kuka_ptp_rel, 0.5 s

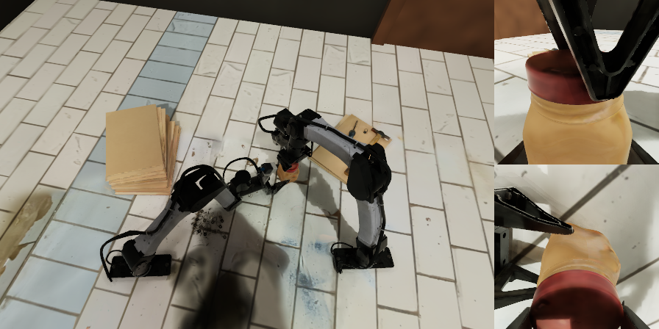R joints 34 120 105 -76 1 -1, 334 -157 108, 0 -1 -100, 58 -82 0, 63. L joints -53 149 74 75 17 0, 327 -130 43, 35 -94 0, -94 -35 -1, 70. Camera -185 41 991, 51 -3 -86, -4 -100 1

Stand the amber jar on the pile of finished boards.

R: PTP_REL {A1 -0.02, A2 0.25, A3 -1.48, A4 1.51, A5 -0.19, A6 2.42}
R: GRIP(21.7)
L: GRIP(29.7)
